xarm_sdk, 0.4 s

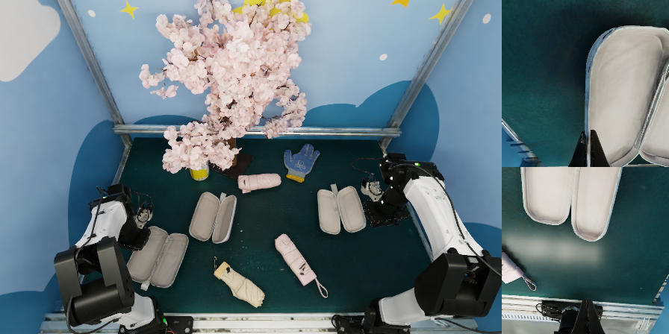R 248 -322 173, -1 0 -100, 15 -99 0, 0. L 221 402 60, -2 9 -100, -24 -97 -8, 2. Camera -122 67 891, 63 -3 -78, -1 -100 3
right.set_servo_cartesian([247.8, -321.8, 173.1, -179.9, 0.4, 8.4])
right.set_gripper_position(0)
left.set_servo_cartesian([221.4, 402.3, 59.8, -175.3, 2.5, -14.0])
left.set_gripper_position(23)

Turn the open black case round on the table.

right.set_servo_cartesian([247.9, -321.8, 173.2, -179.9, 0.4, 8.4])
left.set_servo_cartesian([212.4, 403.1, 57.4, -174.5, 1.9, -7.1])
left.set_gripper_position(1)
